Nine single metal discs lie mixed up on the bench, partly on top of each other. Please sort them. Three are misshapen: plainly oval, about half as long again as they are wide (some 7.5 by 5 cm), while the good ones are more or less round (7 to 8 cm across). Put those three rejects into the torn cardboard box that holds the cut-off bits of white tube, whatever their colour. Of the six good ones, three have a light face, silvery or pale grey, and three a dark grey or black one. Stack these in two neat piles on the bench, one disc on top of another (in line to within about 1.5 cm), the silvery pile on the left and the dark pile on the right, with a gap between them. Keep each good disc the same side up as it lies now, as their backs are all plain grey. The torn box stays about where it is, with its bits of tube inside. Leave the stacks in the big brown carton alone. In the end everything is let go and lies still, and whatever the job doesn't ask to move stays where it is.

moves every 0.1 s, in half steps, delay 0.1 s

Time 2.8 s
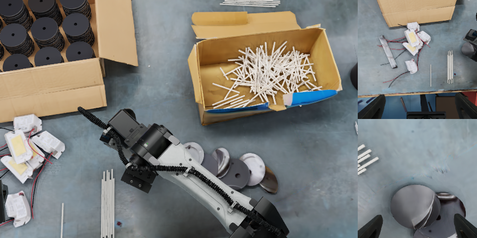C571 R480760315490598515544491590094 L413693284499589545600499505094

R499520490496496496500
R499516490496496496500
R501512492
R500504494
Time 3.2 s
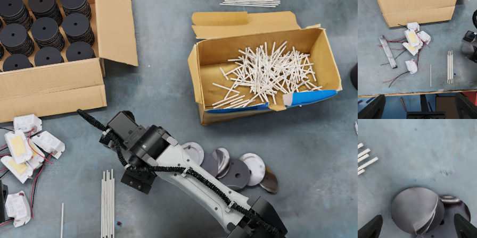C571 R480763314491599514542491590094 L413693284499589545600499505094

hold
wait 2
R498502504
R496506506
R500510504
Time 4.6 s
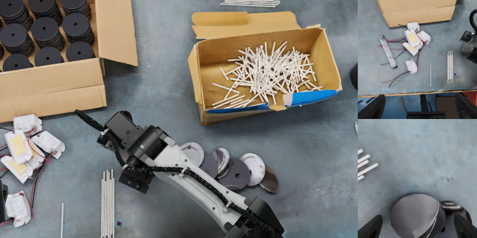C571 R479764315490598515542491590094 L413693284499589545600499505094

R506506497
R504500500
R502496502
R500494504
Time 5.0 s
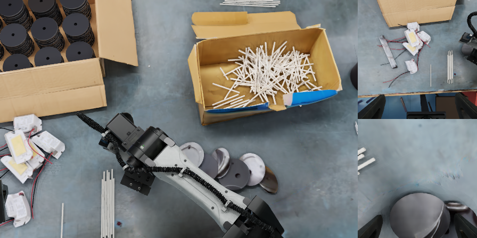C571 R480766314492599513541491591094 L413693284499589545600499505094

R500494504
R500494502
R500494502
R500494502
R500494502
R500494500
R498494500
R498494500502500502460
R500494500502500502460
R500494500500500502460
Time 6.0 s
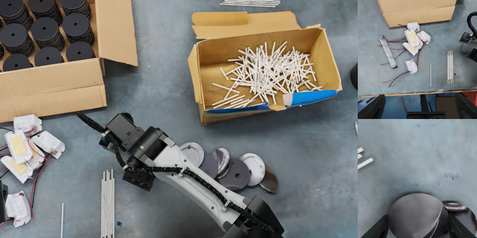C571 R480766314492599514541490591075 L413693284499589545600499505094

R498494500500500502460
R498494500500500502460
R498494498500500502460
R498482500
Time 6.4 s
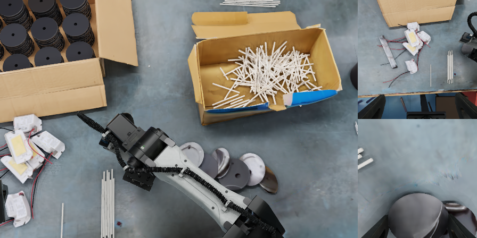C571 R480766314492599514541490591074 L413693284499589545600499505094

R498468498
R498458500
R496450500
R512442473500502506490
R529442442497502510490
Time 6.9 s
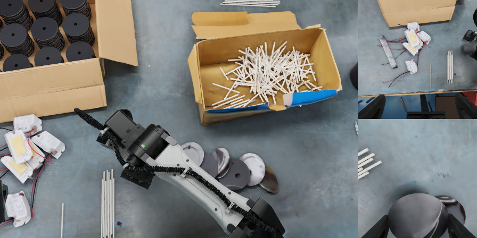C571 R479760314490598515542490590074 L413693284499589545600499505094

R531452396499506518490
R496440383509510537490
R460468394516510547490
R443504415516510549490
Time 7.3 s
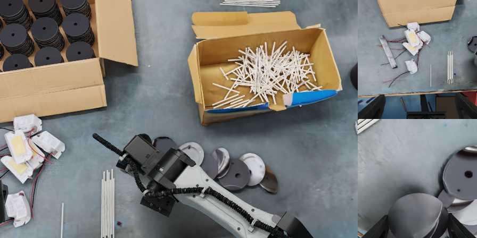C571 R491757295491599509542496590074 L413693284499589545600499505094

R443538461513512541490
R452556496509514533490
R452538518510512527490
R456524522510508523490
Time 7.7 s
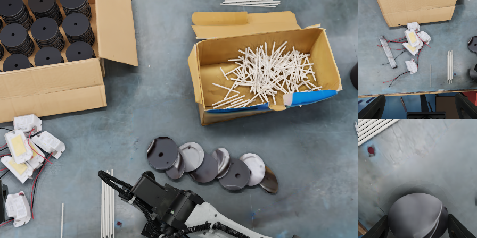C571 R489764283480597512544499590074 L413693284499589545600499505094

R464512521507506517490
R475512516503506512490
R481512512501506508490
R485512509502506506490
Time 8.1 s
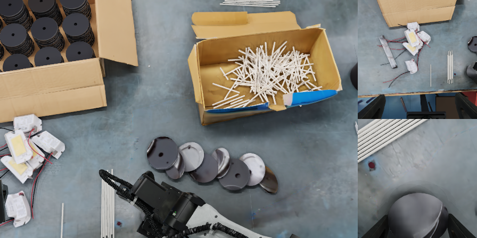C571 R486764285473595515546499589074 L413693284499589545600499505094

R487514507500504504490
R489514507
R492514505
R494514503
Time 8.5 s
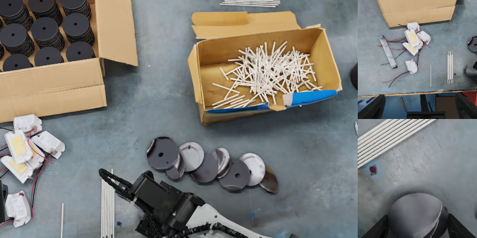C571 R484765285472595516547499588074 L413693284499589545600499505094

R496510502
R498506502
R498500500
hold
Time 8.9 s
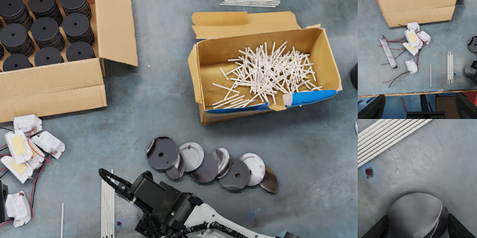C571 R484766286472595516547500588074 L413693284499589545600499505094

hold
hold
R500498502500500500518
R498498500500500500518
R498498500500500500516
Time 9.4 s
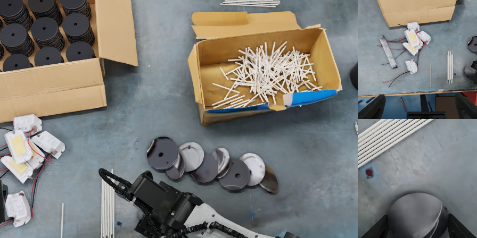C571 R484766286472595516547500588083 L413693284499589545600499505094

hold
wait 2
R500480502
R500462502
R500450500
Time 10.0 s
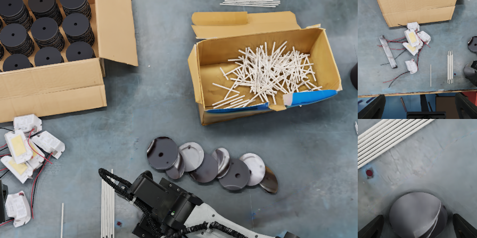C571 R484766286471594516547500588091 L413693284499589545600499505094

R504444496
R512440525498500494500
R518432556499498488500
R522442602500496480500
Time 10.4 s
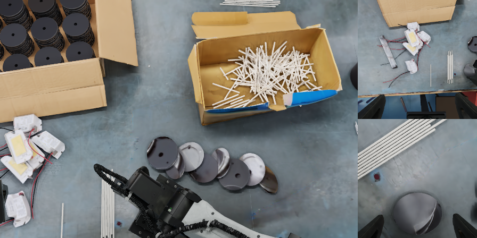C571 R482759288471594516548500588091 L413693284499589545600499505094

R540478630497494468500
R558522619491492457500
R568540596488490453500
R565544560489490457500
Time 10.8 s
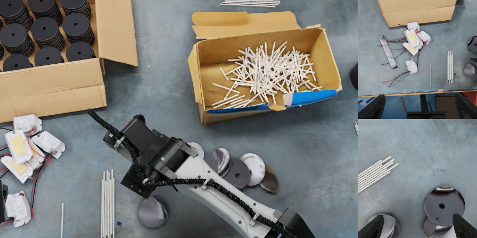C571 R480752313475595519550495587091 L413693284499589545600499505094

R555542539491488463500
R549540510492490471500
R542540497494492477500
R541530489494494479500
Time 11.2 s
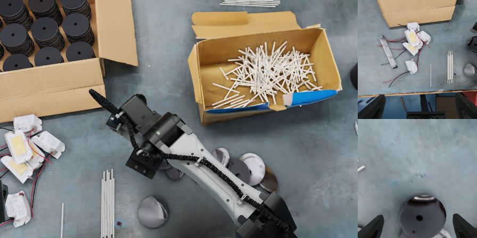C571 R482758322484597517547492588091 L413693284499589545600499505094

R535522491495496484500
R533514495497496486500
R531514494497496486500
R531514494497496486500
R531514494497496486500
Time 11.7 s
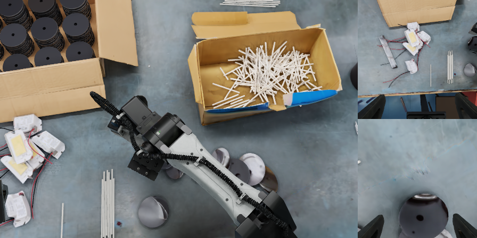C571 R483759321485598516546492589091 L413693284499589545600499505094

R529514494497498488500
R522510496497498490500
R514504497
R504498500
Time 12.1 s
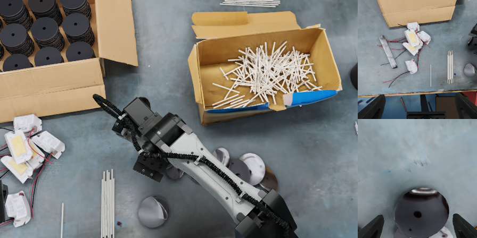C571 R487761320491599515544491589091 L413693284499589545600499505094

hold
R496496500
R496496500
R496496502
R496496502
R496496502
R496496502
R496496502
R496496502
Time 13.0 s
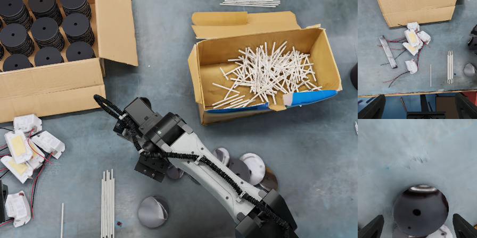C571 R488761320492599514543491590091 L413693284499589545600499505094

hold
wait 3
R502502502498502502500
R505500506496502504500
R506508504
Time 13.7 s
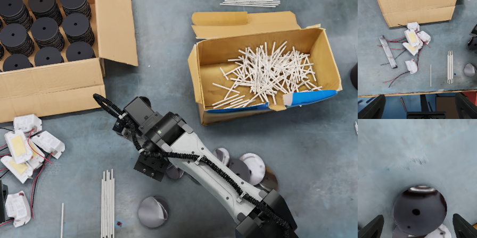C571 R487761321491598515544490590091 L413693284499589545600499505094

R508516505
R506524498
R504528494
R500524496
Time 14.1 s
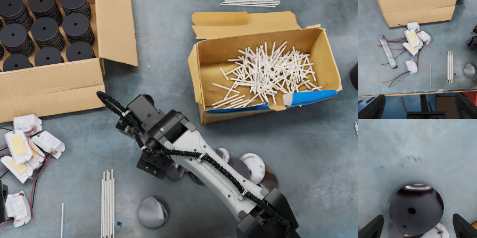C571 R489762321493599514545491589091 L413693284499589545600499505094

R494512503502498506500
R492504505503498508500
R492502503502498506500
R492494505501498508500
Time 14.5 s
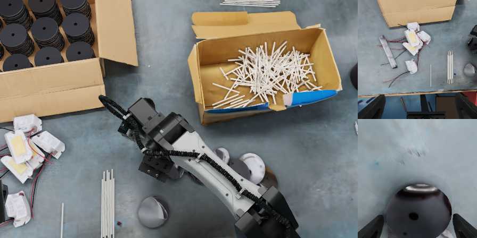C571 R490765320494599512544492589091 L413693284499589545600499505094

R489488507503498508500
R489488507503498508500
R492490505503500506500
R496490504
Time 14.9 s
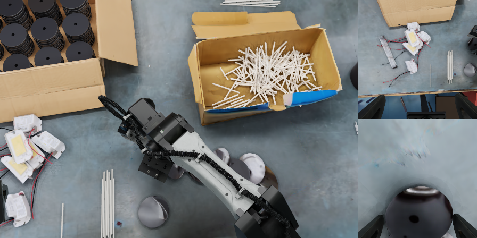C571 R490766321493599513544492589091 L413693284499589545600499505094

R498490502
R498486502
R498484502
R498484502
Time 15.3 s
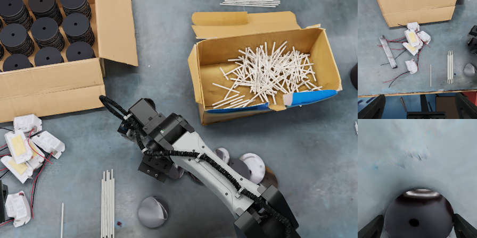C571 R489767321492599512544492589091 L413693284499589545600499505094

R500486502
R500486502
R500490500
R500496500
hold
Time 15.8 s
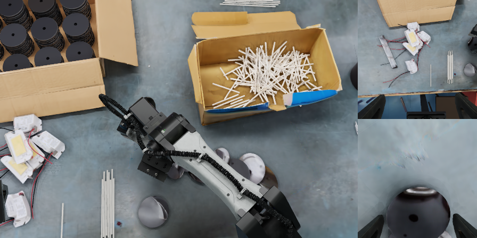C571 R489765321491599514544492589091 L413693284499589545600499505094

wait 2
R502506500
R502508500
R502508500
R502506500
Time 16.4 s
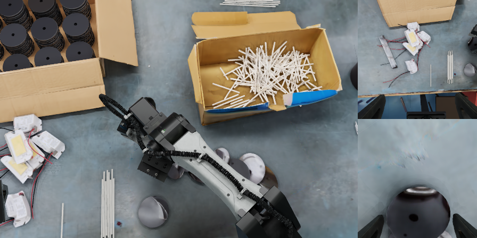C571 R489765321491599513544492589091 L413693284499589545600499505094

hold
hold
R500500502500500502460
R500498502500500502460
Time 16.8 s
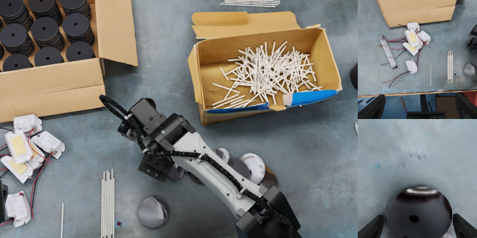C571 R489765321491599513544492589086 L413693284499589545600499505094

R500498500500500500460
R500498500500500500460
R500498500500500500460
R500478500
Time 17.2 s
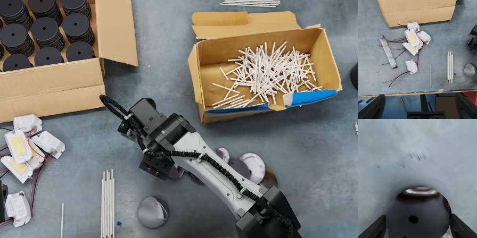C571 R489766321491599513544492589082 L413693284499589545600499505094

R500456500
R500440502
R500432500
R525450464496500500490
R550472426492500499490
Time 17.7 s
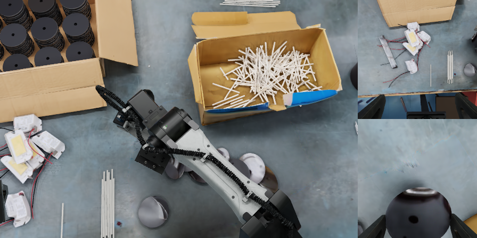C571 R487755323487598518545490589082 L413693284499589545600499505094

R576490386492502505490
R564480385502504522490
R549478392511506533490
R536484399513506537490
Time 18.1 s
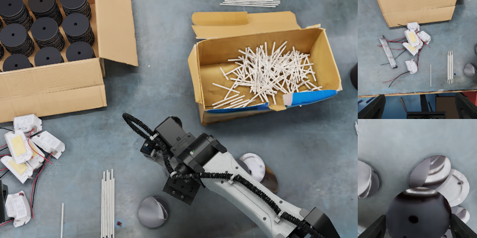C571 R506754302490599509545496589082 L413693284499589545600499505094

R523512418513506535490
R514536429510504529490
R491558459506502523490
R477566482505502518490
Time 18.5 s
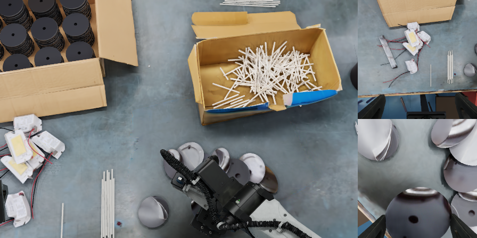C571 R517756286479597514549498587082 L413693284499589545600499505094

R468552501507502517490
R467544505505500512490
R470532504501500508490
R474526500
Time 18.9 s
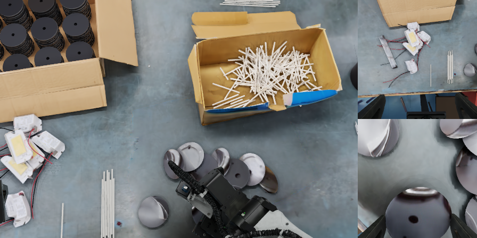C571 R516762285473595518550498587082 L413693284499589545600499505094

R480528494
R487530491494498500490
R489530489494498498490
R491526489494498498490
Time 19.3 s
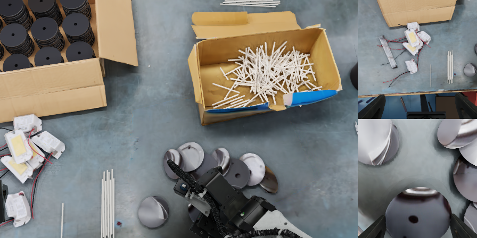C571 R514762286471594519550498586082 L413693284499589545600499505094

R495516492
R498506496
hold
hold
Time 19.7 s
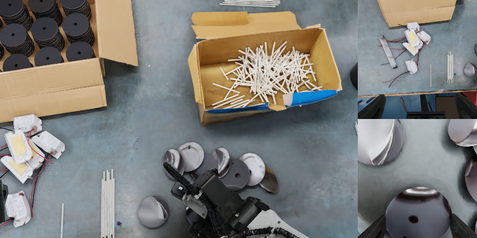C571 R513765285471594517550500587082 L413693284499589545600499505094

hold
R502502498500500498514
R502502500500500500513
R502502500500500500512
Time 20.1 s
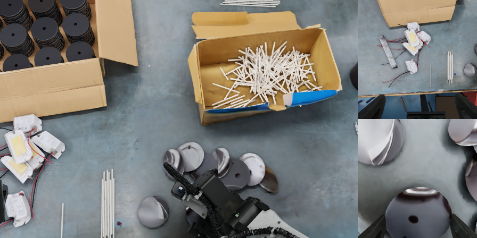C571 R513765285471594517550500587087 L413693284499589545600499505094

hold
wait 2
R500482500
R500464500
R500450500
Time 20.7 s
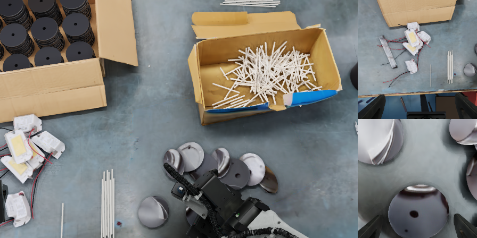C571 R513765285471594517550500587093 L413693284499589545600499505094

R500436502
R477426532500482502500
R461422561500464502500
R440440593496432500500
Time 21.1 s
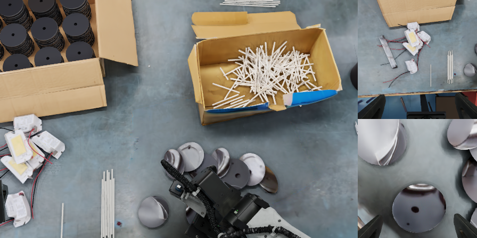C571 R511759286471594515547500588093 L413693284499589545600499505094

R441478606489408491500
R454508591483400483500
R467512565483400483500
R483516531483418485500
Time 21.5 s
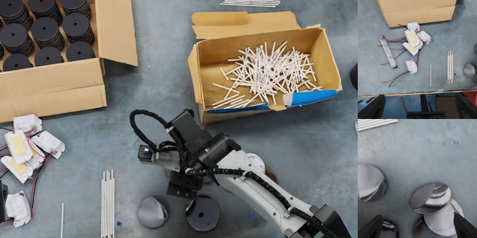C571 R496756310467594505512499599093 L413693284499589545600499505094

R497520512483434487500
R517528487483458487500
R528530478483474489500
R532518475485486491500
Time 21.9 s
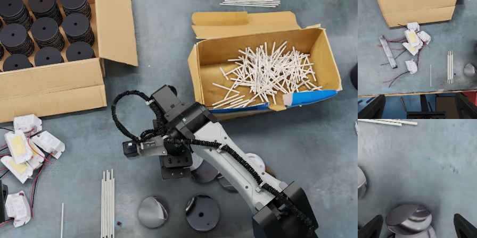C571 R490760316471596495483500598093 L413693284499589545600499505094

R526508482488492495500
R523506486488496495500
R523506486488496495500
R523506486488498495500
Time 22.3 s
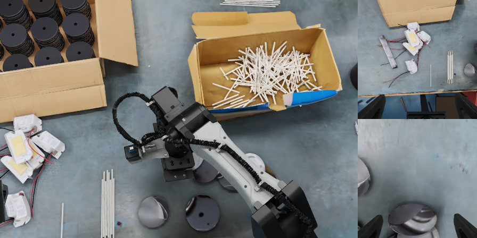C571 R491760315472596492479502598093 L413693284499589545600499505094

R523506486488498495500
R521506488490498495500
R515506491492498495500
R507504493
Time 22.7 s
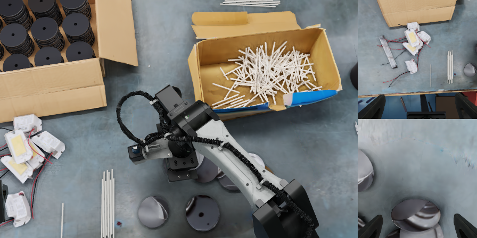C571 R494761314474596489479505598093 L413693284499589545600499505094

R500502496
R496494502
R494488505
R494490505
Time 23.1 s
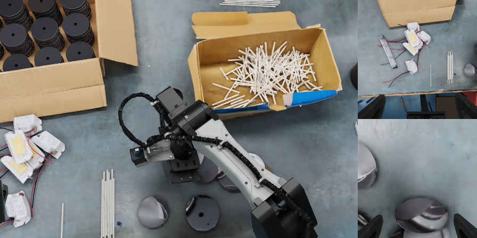C571 R495762313476596486478509597093 L413693284499589545600499505094

R496494504
R498496502
R498496502
R498496502
R498496502
R498496502
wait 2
R502506502
R504514504502500502500
R506518504
R506522502
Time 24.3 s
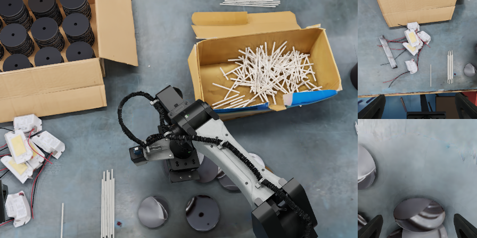C571 R495762313475596487478508597093 L413693284499589545600499505094

R506518504
R503512508
R501506508
R503504508
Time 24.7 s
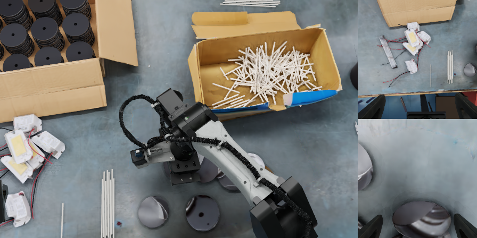C571 R495765313476596486478509597093 L413693284499589545600499505094

R503504506
R503502506
R503500508
R503498506
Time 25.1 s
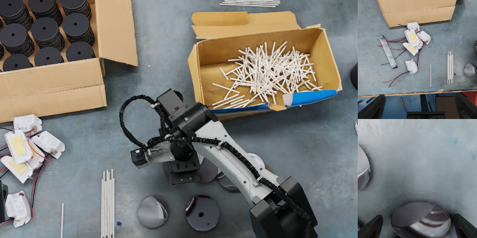C571 R495766313475596486478508597093 L413693284499589545600499505094

R502496504
R500492502
R500492502
R500492502
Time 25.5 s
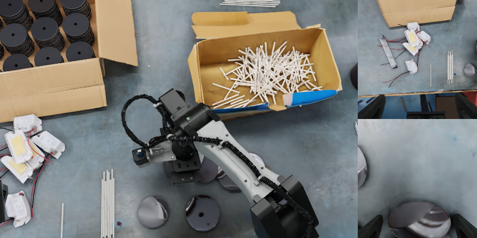C571 R495766313474596486478508597093 L413693284499589545600499505094

R500492502
R500492502
R500492502
R500488502
R498484502
R498486502
R498486502
R498486502
R498486502
R498486502502500500460
R498486502502500500460
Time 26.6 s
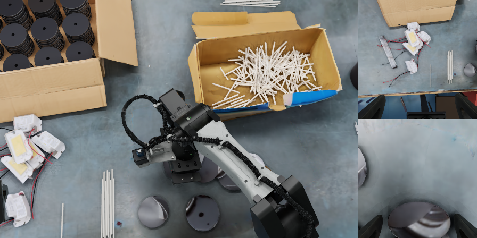C571 R495766313474596487478508597084 L413693284499589545600499505094

R500486502500500500460
R500490500500500500460
R502494498500500500460
R504478494
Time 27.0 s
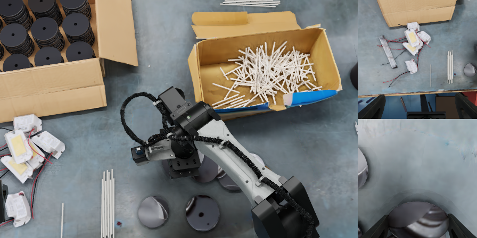C571 R495764314473596488478506597075 L413693284499589545600499505094

R504456494
R502440496
R500430498
R495416488498510500490
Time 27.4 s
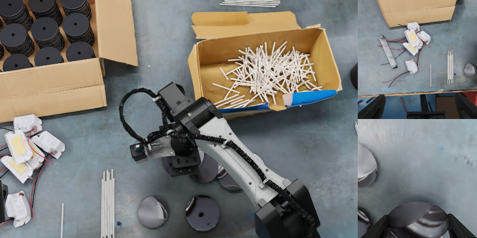C571 R494757315473595489478505597075 L413693284499589545600499505094

R490404473494518498490
R483376466498534504490
R479354464503546512490
R515368491501558512490
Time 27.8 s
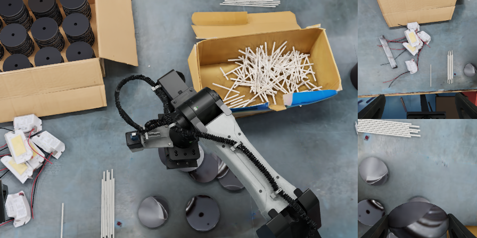C571 R493739315468595494487502599075 L413693284499589545600499505094

R550386528501566512490
R590446572494574505490
R624494606488582499490
R637520620488586497490
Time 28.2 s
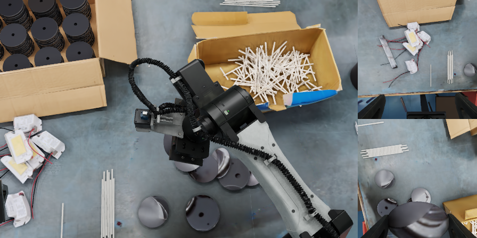C571 R500719318461592507515499599075 L413693284499589545600499505094

R635522619494586500490
R625520617500584502490
R621518618506584504490
R620510628514584505490
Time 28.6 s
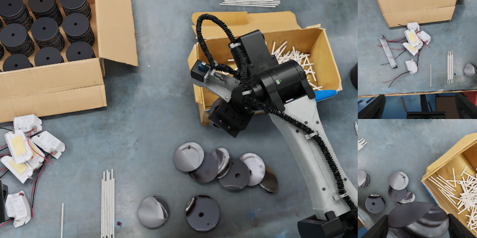C571 R524720334468593517555504583075 L413693284499589545600499505094

R623508635518584503490
R625508639524580504490
R626512647530578506490
R620556648526572504490
